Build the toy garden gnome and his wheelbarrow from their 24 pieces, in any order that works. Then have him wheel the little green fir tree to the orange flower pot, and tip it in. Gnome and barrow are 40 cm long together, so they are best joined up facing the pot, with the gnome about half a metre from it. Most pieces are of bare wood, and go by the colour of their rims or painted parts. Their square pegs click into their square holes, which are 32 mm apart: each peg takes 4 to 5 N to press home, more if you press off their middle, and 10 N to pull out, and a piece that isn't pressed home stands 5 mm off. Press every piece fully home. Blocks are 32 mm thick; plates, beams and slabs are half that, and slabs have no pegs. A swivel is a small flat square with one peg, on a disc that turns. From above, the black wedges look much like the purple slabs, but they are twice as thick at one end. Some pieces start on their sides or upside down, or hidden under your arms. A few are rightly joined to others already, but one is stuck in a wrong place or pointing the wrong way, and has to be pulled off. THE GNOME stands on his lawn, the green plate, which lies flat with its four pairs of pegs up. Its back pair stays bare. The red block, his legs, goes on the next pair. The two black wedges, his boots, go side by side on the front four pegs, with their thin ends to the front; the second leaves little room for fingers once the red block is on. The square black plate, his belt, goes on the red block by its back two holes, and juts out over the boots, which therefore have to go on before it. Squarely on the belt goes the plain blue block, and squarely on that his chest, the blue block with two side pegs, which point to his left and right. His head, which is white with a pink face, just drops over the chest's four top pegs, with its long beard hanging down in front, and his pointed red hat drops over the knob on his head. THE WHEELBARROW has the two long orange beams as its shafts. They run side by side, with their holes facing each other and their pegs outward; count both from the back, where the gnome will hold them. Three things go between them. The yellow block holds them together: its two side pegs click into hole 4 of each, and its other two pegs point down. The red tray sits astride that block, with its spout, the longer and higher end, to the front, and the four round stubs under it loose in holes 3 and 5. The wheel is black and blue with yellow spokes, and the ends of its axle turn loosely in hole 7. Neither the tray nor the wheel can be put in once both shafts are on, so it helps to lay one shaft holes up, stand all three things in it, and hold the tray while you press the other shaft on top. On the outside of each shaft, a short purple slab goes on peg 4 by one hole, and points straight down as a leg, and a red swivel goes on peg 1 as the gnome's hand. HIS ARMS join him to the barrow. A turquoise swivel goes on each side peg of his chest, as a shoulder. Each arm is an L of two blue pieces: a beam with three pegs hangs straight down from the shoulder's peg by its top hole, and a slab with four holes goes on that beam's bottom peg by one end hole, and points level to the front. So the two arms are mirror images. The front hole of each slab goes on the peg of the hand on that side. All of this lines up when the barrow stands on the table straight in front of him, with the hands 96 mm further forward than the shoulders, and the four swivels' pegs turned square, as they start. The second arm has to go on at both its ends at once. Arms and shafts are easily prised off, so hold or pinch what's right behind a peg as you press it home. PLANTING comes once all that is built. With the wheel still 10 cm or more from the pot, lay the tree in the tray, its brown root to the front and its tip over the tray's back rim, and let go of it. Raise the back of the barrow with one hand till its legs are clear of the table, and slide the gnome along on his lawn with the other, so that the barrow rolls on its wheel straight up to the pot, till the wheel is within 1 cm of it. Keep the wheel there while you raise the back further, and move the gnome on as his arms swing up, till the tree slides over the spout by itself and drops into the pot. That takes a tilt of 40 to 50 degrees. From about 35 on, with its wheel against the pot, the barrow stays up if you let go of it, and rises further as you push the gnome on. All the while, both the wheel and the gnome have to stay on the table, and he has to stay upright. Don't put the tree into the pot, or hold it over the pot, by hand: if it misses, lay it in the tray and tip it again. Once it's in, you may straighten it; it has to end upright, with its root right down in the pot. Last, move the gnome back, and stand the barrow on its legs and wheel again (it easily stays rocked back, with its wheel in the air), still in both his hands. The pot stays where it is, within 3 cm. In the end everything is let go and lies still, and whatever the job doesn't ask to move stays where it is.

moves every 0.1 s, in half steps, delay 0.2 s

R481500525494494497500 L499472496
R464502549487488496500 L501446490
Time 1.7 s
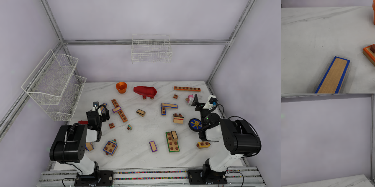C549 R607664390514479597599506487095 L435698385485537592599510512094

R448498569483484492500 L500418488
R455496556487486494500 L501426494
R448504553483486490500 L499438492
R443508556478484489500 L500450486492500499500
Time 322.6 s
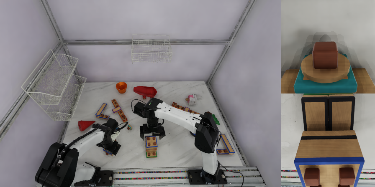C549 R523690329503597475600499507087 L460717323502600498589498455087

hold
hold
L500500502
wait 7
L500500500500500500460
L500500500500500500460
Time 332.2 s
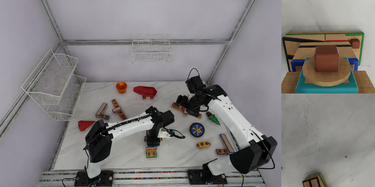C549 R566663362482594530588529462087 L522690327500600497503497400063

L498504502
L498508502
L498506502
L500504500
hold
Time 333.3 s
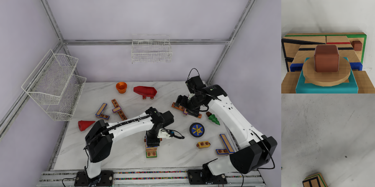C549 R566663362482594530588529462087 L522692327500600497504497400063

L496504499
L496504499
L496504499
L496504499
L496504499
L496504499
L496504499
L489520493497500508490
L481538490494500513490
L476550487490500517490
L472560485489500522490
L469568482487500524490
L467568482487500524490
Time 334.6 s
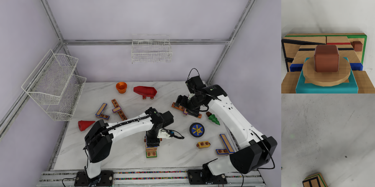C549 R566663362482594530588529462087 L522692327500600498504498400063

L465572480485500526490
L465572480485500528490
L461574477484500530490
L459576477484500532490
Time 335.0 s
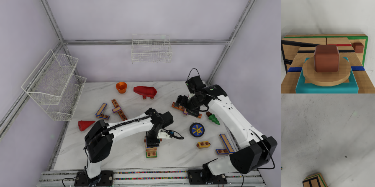C549 R566663362482594530588529462087 L522694327501600498504497400063

L459580477484500532490
L458584475482500535490
L457584477482500535490
L457580477484500532490
L457576477484500532490
L459576477484500532490
L459578477484500532490
L459576477484500532490
L457576477484500532490
L459576477484500532490
L459576477484500532490
L467556482487500524490
L478536489492500515490
L489520493495500509490
L498508496499500504490
L498508496499500504525
L496510497499500504525
L496510497499500504522
L500504500
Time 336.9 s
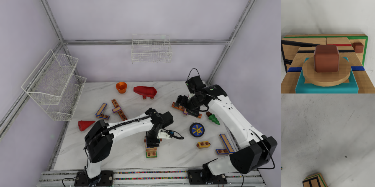C549 R566663362482594530588529462087 L521694327500600497504497400075

hold
L504498501
L504498501
L504498501
R484502504500484498468 L504498501
R469504510501468496468 L504498501
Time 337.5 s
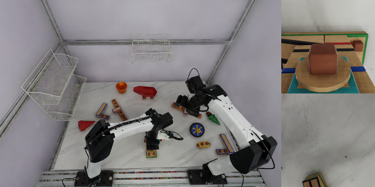C549 R566663362482594530588529462087 L521695326499600496504496400087

R458506516501454494483 L504484501
R450500521505448493500 L504468503
R448494519507446495500 L501438508502498498500
R451494514508446497500 L493418511502496498500
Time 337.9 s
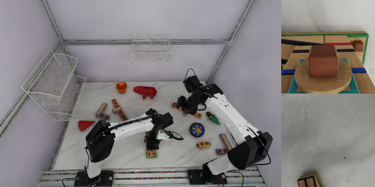C549 R563666363481595526592526472056 L521695326498600496504496400087

R461494511506456497500 L489426507
R463496509504460498500 L468434520502488498500
R463496507504462498500 L450442535503482496500
R460496505504460498500 L441436546505478491500
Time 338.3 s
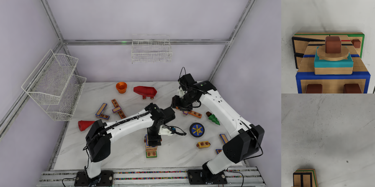C549 R557666367477595523597524497056 L522684329501600498505498400087

R462500503504460498500 L440426552512474484500
R460500503504458499500 L440422552516474480500
R462502503502460500500 L442428550518476480500
R460500503504458499500 L438440550518474480500
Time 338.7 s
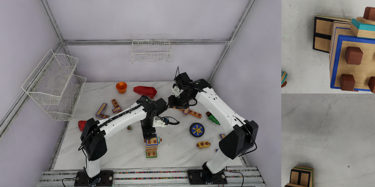C549 R553667368475595521597523512056 L514679336504600500517499402087

R458500501504458499500 L436450549518474482500
R460502499502460500500 L439456544518476484500
R458502499502458500500 L439454544520474481500
R458504499502458500500 L435454545524474481500
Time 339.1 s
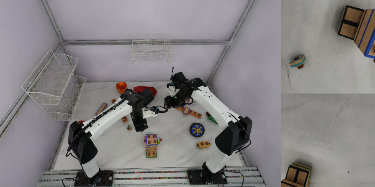C549 R548669370472594518593522530056 L503672344510599507532504405087

R459504497502460500500 L439458542524474483500
R459506495502458500500 L437458540526474483500
R457506495502456502500 L435460541526474485500
R461506495502460502500 L436464536524476485500
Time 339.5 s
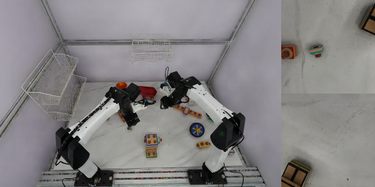C549 R543670371470594514586520546056 L492668351515597517546508412087

R459508493502458502500 L432464535528474486500
R457508491502456502500 L430466533530474486500
R459506493502460502500 L437468528529476488500
R457508491502458504500 L433468529531474488500
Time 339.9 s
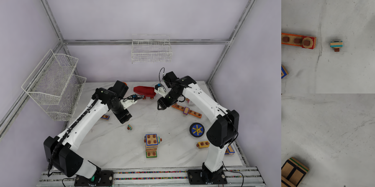C549 R538672372468594511576519562056 L481665355516595527560512421087

R456510489502456504500 L429470527533474490500
R458508489502460504500 L435474525531476492500
R456510489502458504500 L432472521533474492500
R454512488502456504500 L428474521535474493500
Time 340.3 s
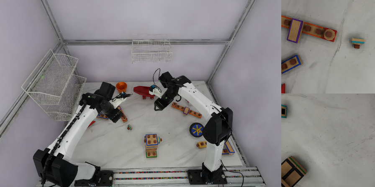C549 R532675373466594507561517577056 L467664357514591539573517434087

R460510489501462504500 L434478519533476494500
R458514485501460504500 L433480515536476495500
R458514483501458506500 L431484515538474497500
R460512485501462506500 L437486512534476498500
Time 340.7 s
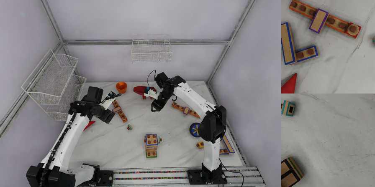C549 R527677374464593504548515586056 L457665358510587549581521446087

R456514484501456506500 L462476517528486500500
R449518482503452508500 L485468522524496501500
R445522481503446508500 L495472521520498501500
R445526477503444508500 L496476515516500500500
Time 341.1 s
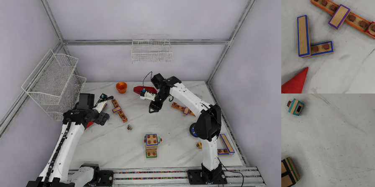C549 R522680374463593500532513594056 L448667357505582557587524457087

R443526477503442510500 L496478513514500500500
R446526473503442510500 L495476511514500500500
R446526471504442512500 L497476510514500500500
R448528468504442512500 L499476510514500500500
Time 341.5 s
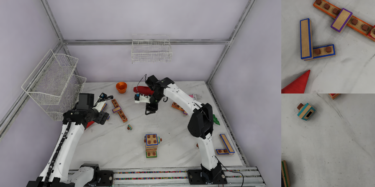C549 R515684373461592494507510599056 L448666358505581558587525458087

R448528468504442512500 L499476510514500500500
R447530466504442514500 L499476510514500500500
R449532464502442514500 L499476510514500500500
R451532462502442514500 L499476510514500500500
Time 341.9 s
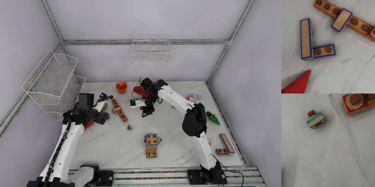C549 R507689372459590488480504598056 L448666358505581558587525458087

R449532462502444516500 L499480508512500500500
R452532460502444514500 L499484508508500501500
R465522462500458512500 L499486506508500501500
R469520466497466508500 L499486506508500501500
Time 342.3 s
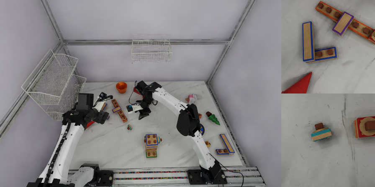C549 R500695370458589481455497589056 L448665359505580560587526459087

R476520467493472507500 L499486506508500501500
R474524471493476505500 L499486506508500501500
R482524468490480501500 L499486506508500501500
R486520468488486500500 L499488504506500501500
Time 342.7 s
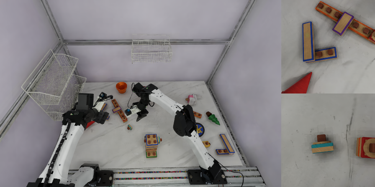C549 R496698368457588478441492581056 L448665359505579560587526459087

R488516467486490498500 L499492504
R488516469486492498500 L498496502
R490518467485492496500
R492520467483492496500
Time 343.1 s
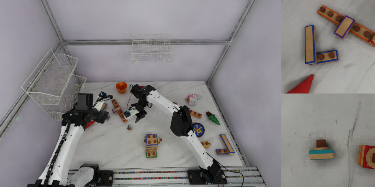C549 R493701368458587475437491577056 L448664359505578562587527460087

R494516467485494496500
R496512468485496496500
R500508468485496496500
R498506470486496498500
